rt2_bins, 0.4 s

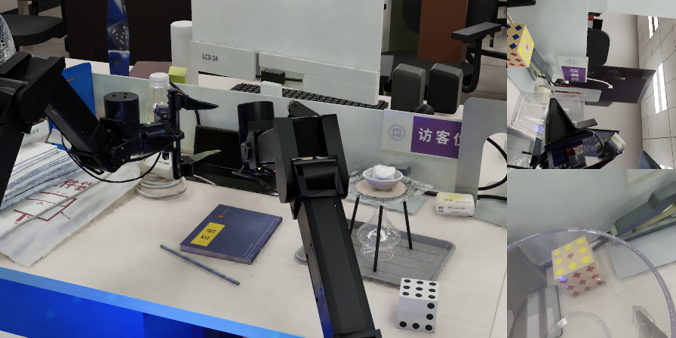R 611 -15 114, 92 -12 -37, -25 -91 -34, 78. L 558 138 168, 71 -70 -1, 7 5 100, 86. Camera -749 -468 699, 85 34 -39, 37 -93 0

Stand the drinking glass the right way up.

0 134 126 105 84 143 128 148 128 128 128 129 127 128 1
